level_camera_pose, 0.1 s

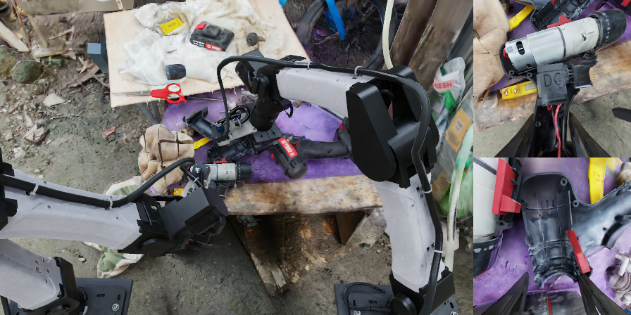R 35 669 502, -22 97 11, -38 -18 91, 64. L -84 680 318, 16 78 60, 96 3 -29, 43. Camera 703, 0 83 56, 100 0 0
R509667376478597511462482591064 L479670329516578560596503471043

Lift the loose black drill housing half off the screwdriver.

R508667376478597510461481590064 L479670329516578560596503471000
